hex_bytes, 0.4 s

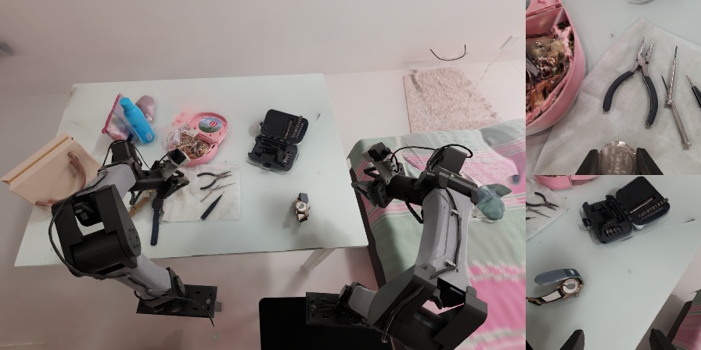R 261 635 319, -53 65 54, 72 1 70, 54. L -253 770 385, 55 73 40, 59 0 -81, 31. Camera 827, 0 89 46, 100 0 0

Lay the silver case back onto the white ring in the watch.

800800800800800800684986A52927785809879B44
